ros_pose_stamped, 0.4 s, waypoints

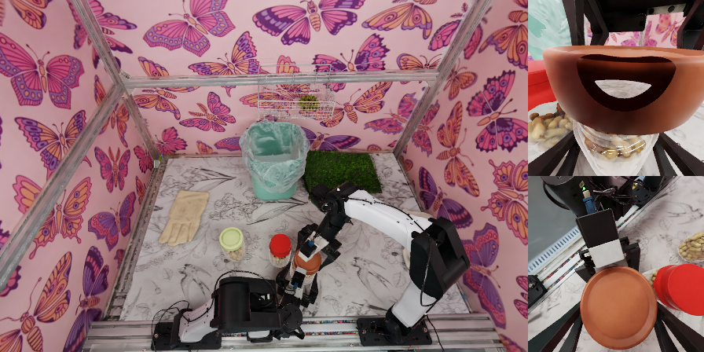R 182 -66 139, -43 44 -79, 71 70 1, 82. L 167 -49 62, 89 -43 -11, -44 -90 0, 84. Camera -109 66 893, 63 0 -77, -2 -100 -2
right_pose: {position: {x: 0.1819, y: -0.0664, z: 0.1385}, orientation: {x: -0.364, y: -0.873, z: -0.129, w: 0.299}}
right_gripper: {position: 0.0824}
left_pose: {position: {x: 0.1666, y: -0.0492, z: 0.0625}, orientation: {x: 0.725, y: -0.166, z: 0.652, w: 0.150}}
left_gripper: {position: 0.0840}

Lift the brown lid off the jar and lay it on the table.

right_pose: {position: {x: 0.2627, y: -0.1423, z: 0.1414}, orientation: {x: -0.472, y: -0.819, z: -0.168, w: 0.281}}
right_gripper: {position: 0.0432}
left_pose: {position: {x: 0.1606, y: -0.0557, z: 0.0577}, orientation: {x: 0.727, y: -0.186, z: 0.641, w: 0.160}}
left_gripper: {position: 0.0423}
